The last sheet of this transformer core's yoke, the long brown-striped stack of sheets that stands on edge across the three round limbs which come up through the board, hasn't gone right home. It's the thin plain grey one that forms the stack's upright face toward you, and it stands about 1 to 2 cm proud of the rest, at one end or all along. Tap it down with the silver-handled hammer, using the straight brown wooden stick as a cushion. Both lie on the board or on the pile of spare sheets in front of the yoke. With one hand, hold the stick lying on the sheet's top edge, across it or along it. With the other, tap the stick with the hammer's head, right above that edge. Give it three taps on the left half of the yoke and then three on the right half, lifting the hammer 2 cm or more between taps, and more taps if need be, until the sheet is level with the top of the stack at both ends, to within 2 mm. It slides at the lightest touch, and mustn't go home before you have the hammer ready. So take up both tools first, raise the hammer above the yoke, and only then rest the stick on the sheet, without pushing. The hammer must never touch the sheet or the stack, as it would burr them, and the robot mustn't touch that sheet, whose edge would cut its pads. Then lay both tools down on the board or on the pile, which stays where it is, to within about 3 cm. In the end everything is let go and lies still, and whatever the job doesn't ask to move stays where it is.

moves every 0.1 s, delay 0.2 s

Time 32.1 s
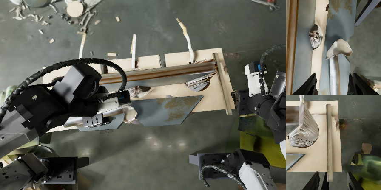C576 R585653295499586552600496508047 L481649282546588514518506402062

R496497483493498502500 L464515475488495521500
R495499489496497501500 L467517479490495519500
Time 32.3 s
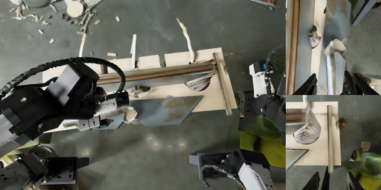C576 R584651291499588547600497508047 L480647279543590511519503402062

R496498493498497501500 L469516482492496518500
R496497495498497501500 L471515484493496517500
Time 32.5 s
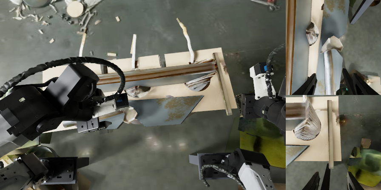C576 R584651290499589546600497508047 L479647278542590510519502402062

R496497496499498501500 L471515484493496517500
R496496497 L472515485493496516500
